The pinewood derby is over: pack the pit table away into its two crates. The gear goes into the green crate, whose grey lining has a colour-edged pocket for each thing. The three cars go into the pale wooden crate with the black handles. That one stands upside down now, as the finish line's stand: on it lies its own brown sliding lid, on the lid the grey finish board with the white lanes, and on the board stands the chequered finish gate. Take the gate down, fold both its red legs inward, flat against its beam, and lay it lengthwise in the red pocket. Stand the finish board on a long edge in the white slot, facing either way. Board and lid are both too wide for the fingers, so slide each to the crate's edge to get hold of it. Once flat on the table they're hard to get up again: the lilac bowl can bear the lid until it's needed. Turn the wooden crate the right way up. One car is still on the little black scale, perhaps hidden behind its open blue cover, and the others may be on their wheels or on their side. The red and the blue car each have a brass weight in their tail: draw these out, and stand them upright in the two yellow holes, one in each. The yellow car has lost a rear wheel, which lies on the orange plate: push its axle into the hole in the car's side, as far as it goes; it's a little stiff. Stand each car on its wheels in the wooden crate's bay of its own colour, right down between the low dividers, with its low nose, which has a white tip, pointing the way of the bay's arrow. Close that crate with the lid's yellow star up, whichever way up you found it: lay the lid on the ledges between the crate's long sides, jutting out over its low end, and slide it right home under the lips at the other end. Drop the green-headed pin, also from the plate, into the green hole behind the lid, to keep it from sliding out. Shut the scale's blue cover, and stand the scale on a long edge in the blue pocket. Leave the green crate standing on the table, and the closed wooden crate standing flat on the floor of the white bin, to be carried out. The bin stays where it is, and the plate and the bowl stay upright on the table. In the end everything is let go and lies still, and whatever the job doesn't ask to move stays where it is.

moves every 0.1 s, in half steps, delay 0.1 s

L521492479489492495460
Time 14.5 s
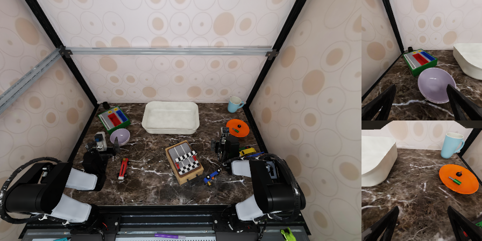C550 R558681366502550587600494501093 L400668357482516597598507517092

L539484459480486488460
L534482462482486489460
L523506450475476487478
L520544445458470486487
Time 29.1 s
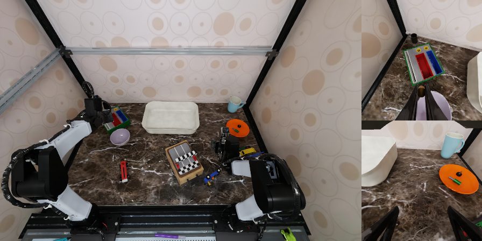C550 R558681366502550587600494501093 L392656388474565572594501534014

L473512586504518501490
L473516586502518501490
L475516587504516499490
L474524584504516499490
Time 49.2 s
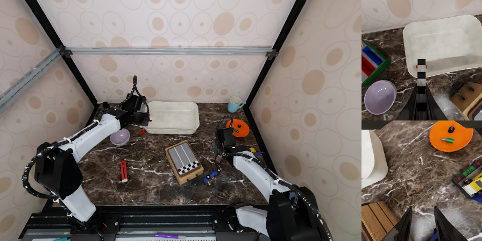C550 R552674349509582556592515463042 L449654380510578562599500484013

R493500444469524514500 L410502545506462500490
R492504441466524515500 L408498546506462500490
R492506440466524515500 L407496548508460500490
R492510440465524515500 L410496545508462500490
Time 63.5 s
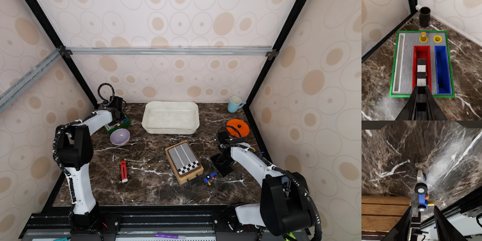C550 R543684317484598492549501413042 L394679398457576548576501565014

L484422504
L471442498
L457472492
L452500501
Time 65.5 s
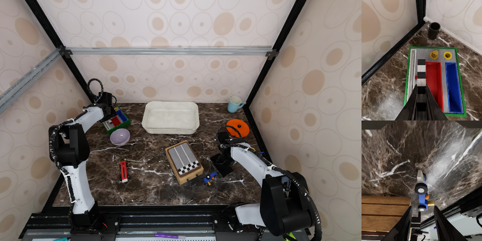C550 R543684317484598492549501413042 L381675401455575548574502567014

L504532522500506494490
L504532522500506494490
L505528518499504496490
L507520510499504496490
L509508505
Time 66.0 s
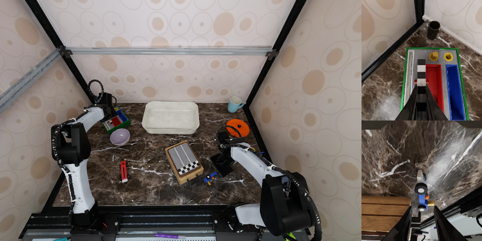C550 R543684317484598492549501413042 L380678404456576549575501566014

L504500501
hold
hold
hold
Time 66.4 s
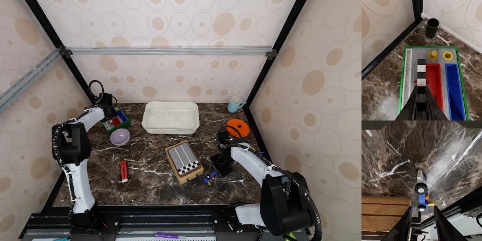C550 R543684317484598492549501413042 L381679404458576549576500565014

R499518498 L508478502501500502490
R497532497501498498500 L515460504503500503490
R497534495 L515458504505500505490
R496542491 L524466509505498505490
R495544490 L527476508503498505490
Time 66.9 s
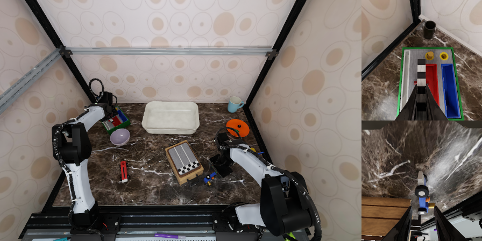C550 R543687317484599493550502413042 L383677405459576550577500564014

R497548489494500498500 L524476511505496505490
R496538491494500498500 L513484506503494505490
R498528493 L500500500500492506490
R498522493 L493508496500492506490
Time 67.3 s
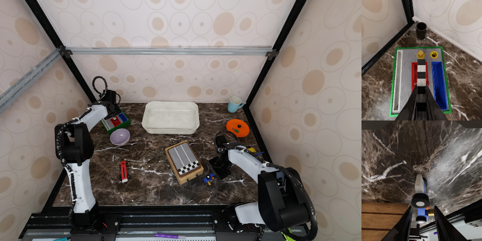C550 R542691317484599493551502414042 L388675407460576552578498562014

R501520490 L493510496500492506490
R501520488493502496500 L493508496502492507490
R500520485493502496500 L492512498502492507490
R500520485492502498500 L492514498502492507490
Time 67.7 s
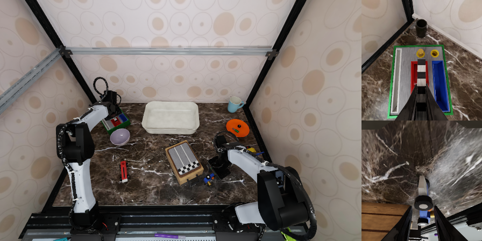C550 R542692317484599494551503414042 L388676407460576551578499562014

R502520486492502498500 L493512496502492507490
R504518487493502496500 L493510494502492507490
R504518485493502496500 L494504492502492507490
R504516485494502498500 L493502494502492507490
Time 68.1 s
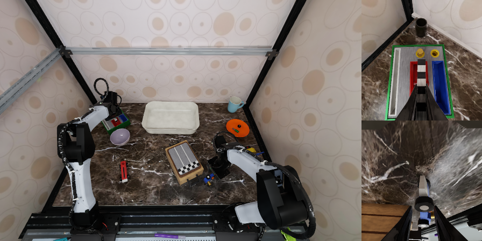C550 R542692317484599493551502414042 L388678408460576551578499562014

R504516485494500498500 L493502494502492507490
R503514488495500496500 L493502494502492507490
R502508494 L493502494500494506490
R501504498 L495498496501496504490
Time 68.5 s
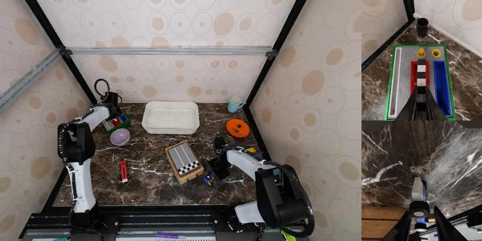C550 R542694316485598491550500414042 L387679407458575550577500564014

L496494499
L496496499
hold
hold
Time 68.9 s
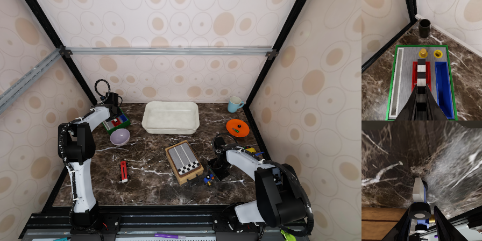C550 R542694316485599492550500414042 L387678407456574550576501565014

hold
hold
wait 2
R501500498499500502460 L500506500499500498490
R501500498499500502460 L498514499497500495490
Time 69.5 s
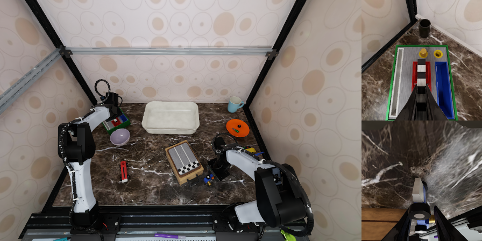C550 R542694316486599492550500414022 L387679407456574550576501565014

R500500500499500502478 L498524499
R500498500499500502477 L499532498
R500498500500500500477 L501544498
L502552501
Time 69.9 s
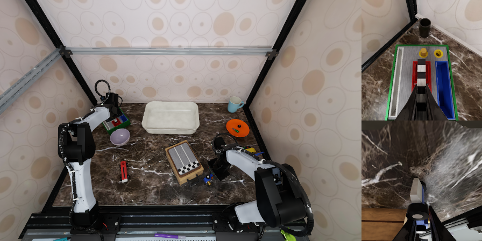C550 R542694316486599492550500414023 L387680406456575550576501565014

L501552504
L500548506
L499542504
L499532504
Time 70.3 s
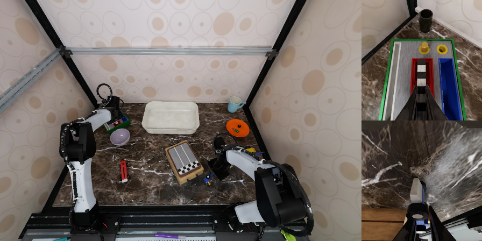C550 R542694316486599492550500414023 L387685406456575549576501565014

L501530504
L501532504
L501538504
L499542502
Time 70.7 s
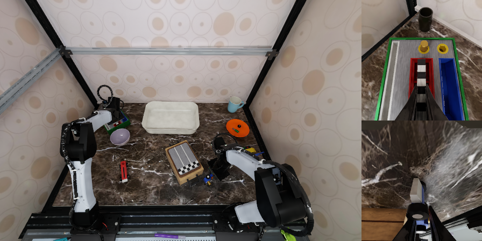C550 R542694316486599492550500414023 L387687407456574550576501565014

L500536500
L500530500
L501530498495502496490
L501530496495502496490
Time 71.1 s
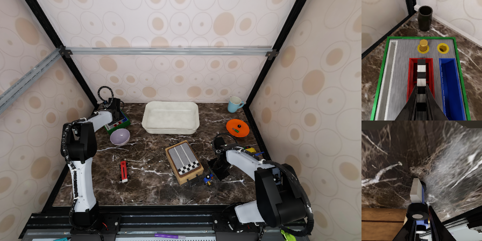C550 R542694316486599492550500414023 L387688407456574551576500565014

L501530496495502496490
L501530496495502496490
L503528497495502496490
L504526495495502496490
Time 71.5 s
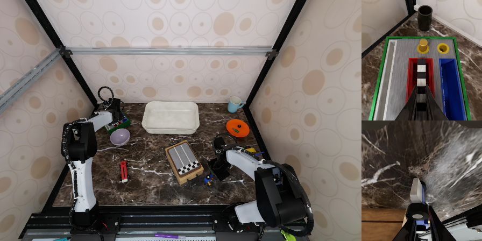C550 R542694315486599491550499414023 L387688408456574551576500565014

R499500504 L504518495495502496490
R499500504 L504514495495502496490
L504514495495502496490
L504514495495502496490
R499500504 L504514495495502496490
L504514495495502496490
L504514495495502496490
L504514495495502496490
L504514495495502496490
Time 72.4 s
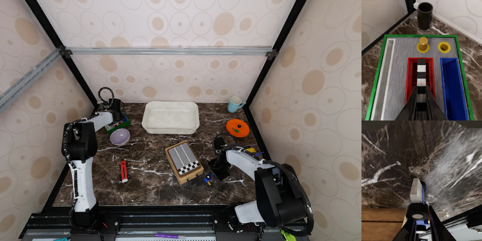C550 R542694316486599491550499414023 L387689408456574551576500565014

L504514495495502496490
L504514495495502496490
L504514495
L505516489
L507518483495502496490
L507518483
L507518483495502496490
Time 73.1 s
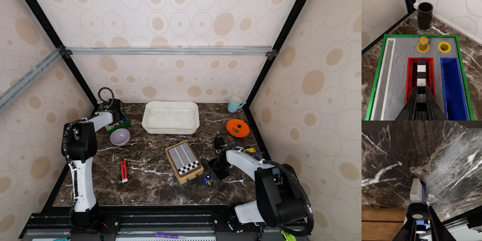C550 R542694316486599492550500414023 L386690407456574551576499565014

L506516485494502498490
L506516485492502498490
L506516485492502498490
L506516485492502498490
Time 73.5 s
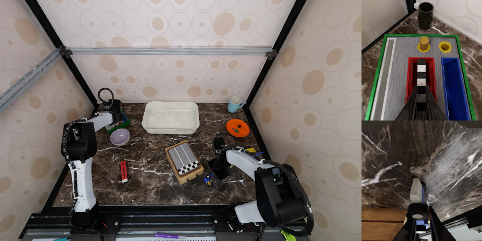C550 R542694316486599492550500414023 L386690407456574552576499565014

L506516485492502498490
L506516485492502498490
L504516485492502498490
R500474500 L505508491496500499490
R500450500 L505498497500500500490
R497422510503500497490 L505498497500500500514
R493410517504500493490 L503498497500500500506
R495426509501500490490
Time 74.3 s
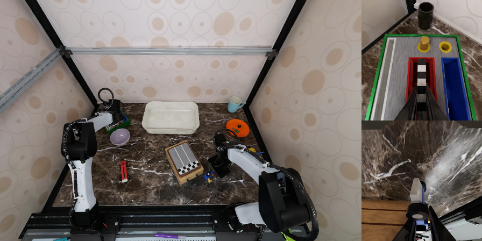C550 R541685319486599496551503414023 L386689408456573552576499566018

R496430505500502485490 L501504496
R498430506499502483490 L501504496
R497430510501502484490 L501504496
R498426516503504482490 L503504497
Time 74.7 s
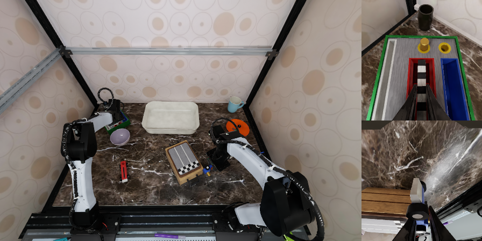C550 R538673323490600499551504414023 L386689408456573552576499566018

R500428515500504479490 L503502497
R501438511498504479490 L503502497
R507464504499462483490 L507480491
R512488493498420487490 L512456489
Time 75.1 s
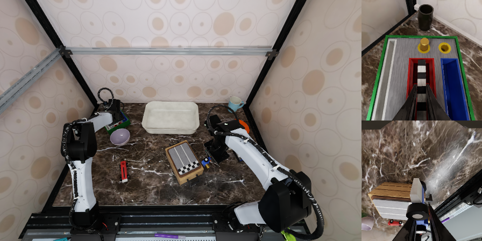C550 R536663327496600502552504415023 L386689408456573552576499566018

R514502487495386488490 L513436483
R510502495496366491490 L516414480
R507502498498356491490 L514414481
R504502501500352494490 L507416491
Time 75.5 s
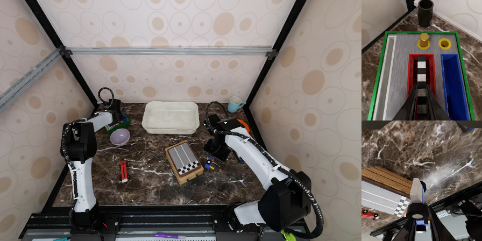C550 R537662326498600501586502449023 L388689405457576549576501565018

R504502501500350494490 L501418502510498503500
R503502503499348496490 L500420506512498503500
R502502501499346496490 L500420508513498504500
R501502502499346496490 L500420508513498504500
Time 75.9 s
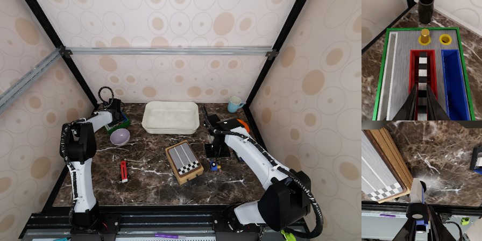C550 R537662325499600500599501517023 L388688404458577548576502564018

R501500502499358496490 L507402490512506501509
R501500502499372496490 L516396473508514500509
R501500502499386498490 L525408457502522499505
R499500502499390498490 L531436442494528498500
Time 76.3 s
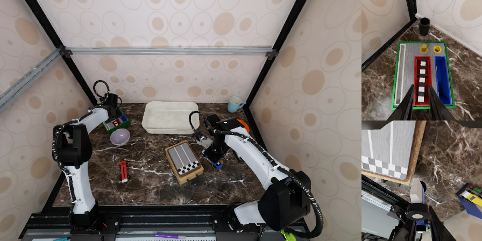C550 R538662325499600500563500578023 L389670401459573554578497562026

R499500502499392498490 L535464435486532498500
R499500502499396498490 L535478435484532498500
R499500502499396498490 L539472436484534498500
R499500502499394498490 L541466437484538498500
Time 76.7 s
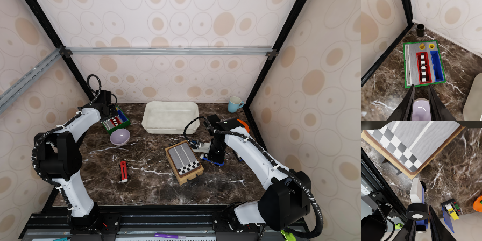C550 R538662324500600500519500598023 L393660392467576556585498552026

R499500504499396498490 L542464441487538496500
R481492515510418507490 L550468441487542496500
R462482524518438516490 L556476441485548496500
R460482524518460518490 L548494455484540498500
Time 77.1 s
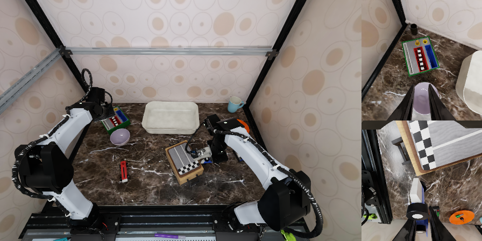C550 R537662325498600501478498598023 L399649383478577559593497537026

R449472527524466524490 L553502461485544496500
R441466531529470529490 L558506465487548496500
R431462537532468534490 L568502467489554495500
R424464539533468537490 L573494469491558493500
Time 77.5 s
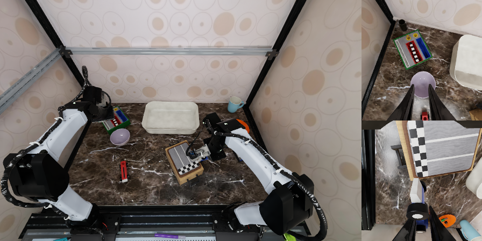C550 R532659328489599510466487593023 L404646378490580558598497522026

R422470540533468538490 L576496474493560494500
R422474540535466539490 L575500478493560494500
R422476540537466540490 L576498482498560493500
R420472542538466540490 L577492487502560492500
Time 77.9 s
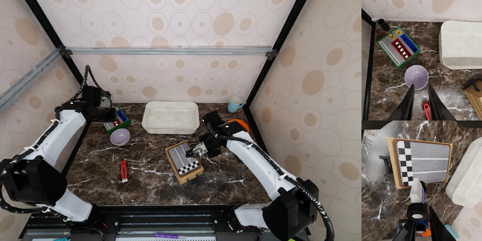C550 R523657333472594521458469585023 L414645373506583556600495497026

R415468544540466543490 L577486491507560491500
R414464546542466543490 L579482491509560490500
R412462548541466545490 L581482494512560489500
R412460548543464546490 L581482494512560487500
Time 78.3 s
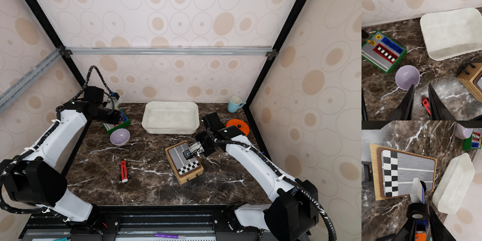C550 R514657338455585528453451573023 L423644371523583552596491472026

R412458548545464546490 L581484494514560487500
R412460548545464546490 L581486494515560485500
R410464547545464546490 L581490494515560485500
R410464547546464544490 L581492494515560484500
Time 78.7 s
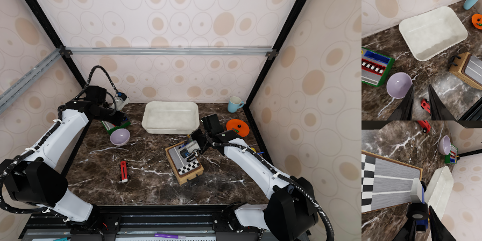C550 R505655343437571533454433558023 L433642369539579548585489448026

R410464545546464544490 L582494496515560484500
R410458545547462547490 L582500496515558484500
R413458544549462547490 L584504497516558482500
R416458540549462547490 L582506496516558480500
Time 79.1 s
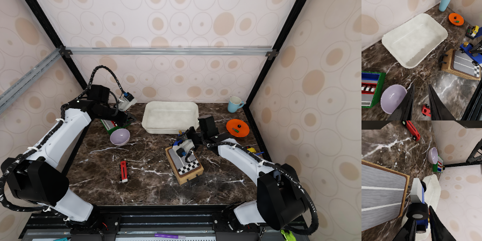C550 R495657349423555532460419542023 L443639366555573541569489428026

R417460535551464548490 L584504499519556478500
R418458531553462548490 L582502503521556477500
R420458527553462548490 L584500503524556476500
R424456526551464548490 L580498502526554474500
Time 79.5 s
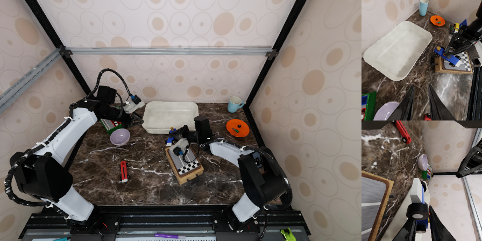C550 R485659356411536528470408524023 L453639364568566531549490413026

R442448515543472539490 L561500505521542479500
R460436507537480531490 L556506508516530482500
R474424503530486525490 L551514512510522486500
R481432501526488520490 L550518514508518488500
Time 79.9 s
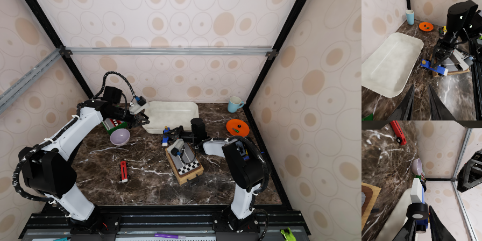C550 R479661358405522522480403511023 L461638364577560524534495406026

R485446500518490516490 L546524513505516489500
R488456499515492513490 L538524513505514489500
R489464501514494510490 L534522512503512488500
R493476502510498507490 L533526509501512490500
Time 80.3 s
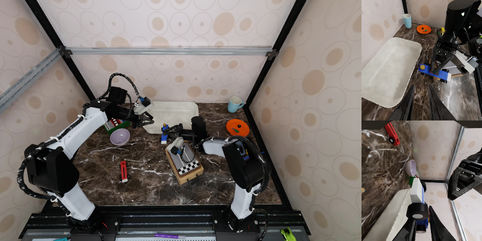C550 R477656358403516520485401505023 L466639365579557523530498405026

R496486501507498504490 L533532509498512491500
R499496502 L533536507496512491500
L527532506496510491500
R501504502 L521526506498508491500
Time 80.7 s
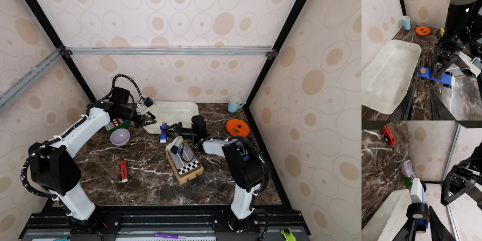C550 R476653358402512518488401500023 L469640365580556522527499404026

R501506502 L516524502496508493500
R501506502 L514526502496508493500
R501504502 L515526500494508492500
R501504502 L515526500494508492500
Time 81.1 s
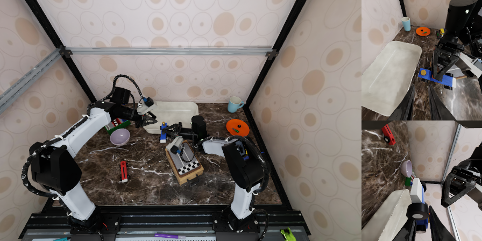C550 R476653358402512518488401500023 L469640366580555522527500404026

L513526499493506494500
L509520498495504496500
L504508499
hold
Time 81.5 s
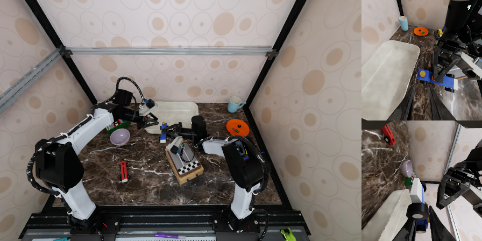C550 R476653358402512518488401500023 L471643366582554518524496403026

hold
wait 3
L512508503
L522516504502498501500
L526518505
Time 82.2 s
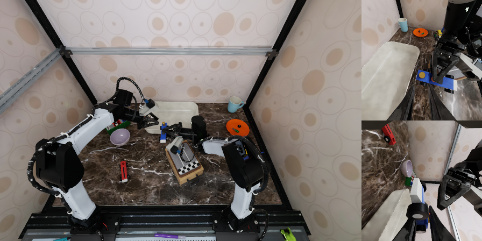C550 R476653358403512518487401500023 L472643366583553518523497403026

L524520509
L516514515502494501500
L512514518504492501500
L510516515501492502500
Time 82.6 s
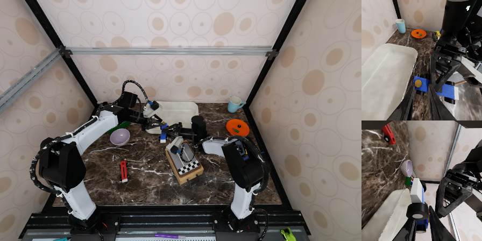C550 R476653358403513519487401500023 L477645365584551517522496403026

L512516516503494503500
L508512517503494503500
L506514514503494505500
L504514514501492504500
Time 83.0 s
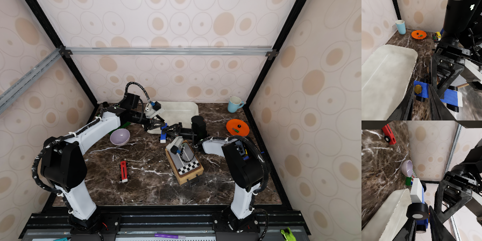C550 R476654358403513519487401501023 L479646366585550517522497402026

L501514513501492504500
L499512512501494504500
L497510512501494504500
L495508511501494504500
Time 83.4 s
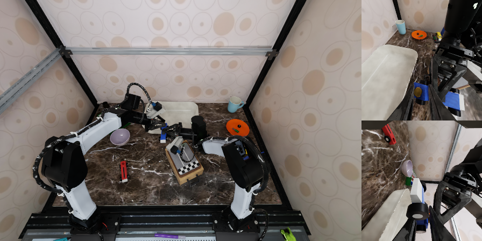C550 R476654358403513519487401501023 L480647366585550517522496403026

L495506511503494505500
L495508511503494505500
L495506509501494504500
L496506505
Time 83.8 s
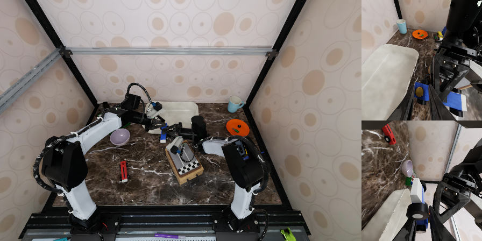C550 R476654358403513519487401501023 L479647367584551519524497403026

L499504504
hold
hold
hold
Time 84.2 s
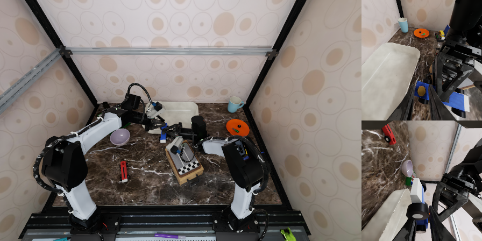C550 R476654358403513519487401501023 L479648368583552520525497403026

hold
L500500500500502500481
L500500500500502500481
L501498498500502500490
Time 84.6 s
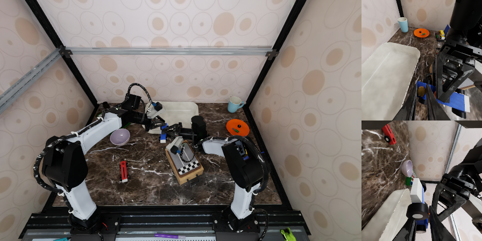C550 R476654358403513519487401501023 L479648368583552520525497403015

L500496500500500500494
L501496498500500500494
L501496498500500500494
L496486499
L494474500
L492464500
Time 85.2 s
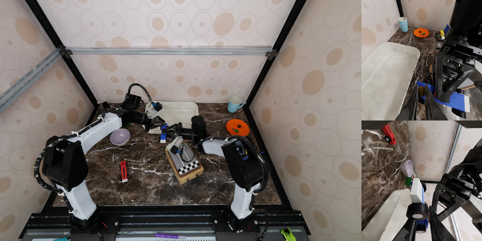C550 R476654358403513519487401501023 L479648367583552520525497403013

L491454502
L489452501
L490450499
L492460498
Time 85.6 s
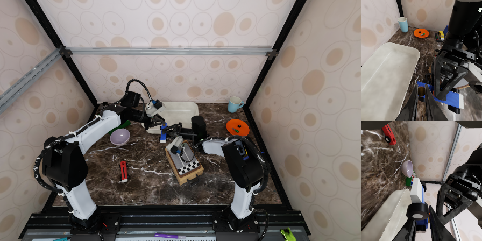C550 R476654358403513518487401501023 L479645367582554520526496403013

L494468498505502497490
L494474498505502495490
L496474501505502495490
L496474501505502495490
